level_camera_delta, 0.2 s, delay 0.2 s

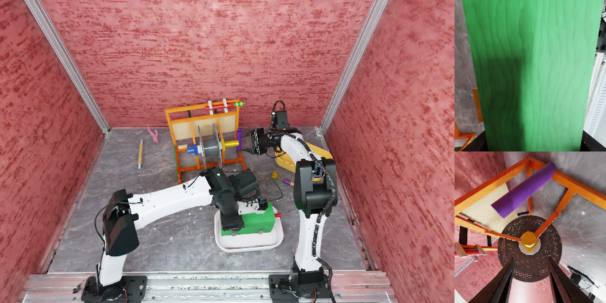R 70 721 633, -78 53 33, 16 68 -71, 49. L 30 747 316, 22 98 2, 9 0 -100, 70. Camera 883, 0 77 63, 100 0 0

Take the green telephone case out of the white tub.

R500500500500500500501 L476471516504506494487
